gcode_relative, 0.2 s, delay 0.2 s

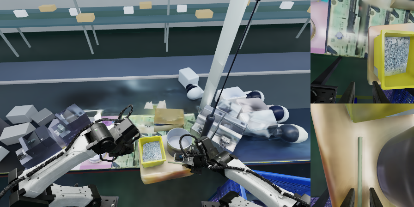R 185 -125 98, 23 55 -80, 97 -9 23, 20. L 184 154 237, 39 -6 -92, 19 -97 15, 24. Camera -129 -4 849, 70 5 -71, 5 -100 -2

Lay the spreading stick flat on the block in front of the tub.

T1 G91 G1 X-12.9 Y-14.9 Z38.5 A-0.9 B2.9 C-6.4 S21.2
T2 G91 G1 X0.0 Y0.0 Z0.0 A0.0 B0.0 C0.0 S25.4
